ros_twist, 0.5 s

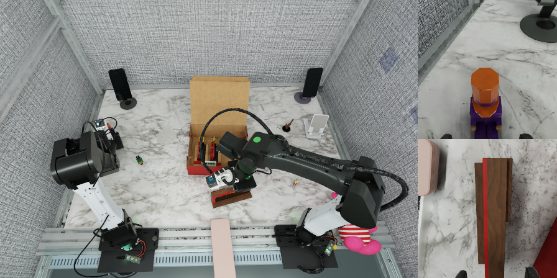R 146 -65 122, -4 16 -99, 97 24 0, 39. L 427 454 36, 86 28 -42, 31 -95 0, 48. Camera -144 30 856, 55 -1 -84, -2 -100 0

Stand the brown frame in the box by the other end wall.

right_twist: {linear: {x: 0.000, y: 0.000, z: 0.000}, angular: {x: 0.00, y: 0.00, z: 0.00}}
right_gripper: {position: 0.040}
left_twist: {linear: {x: 0.001, y: 0.000, z: -0.001}, angular: {x: 0.01, y: 0.00, z: 0.01}}
left_gripper: {position: 0.049}
